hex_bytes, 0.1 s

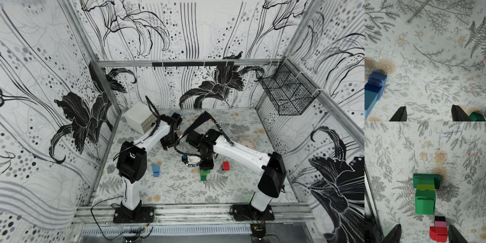R 109 746 319, 2 100 -3, -3 3 100, 53. L -76 781 442, 0 100 -1, 92 0 40, 46. Camera 906, -1 77 64, 100 1 0

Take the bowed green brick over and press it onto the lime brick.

800800800800800800673800800800800800800805
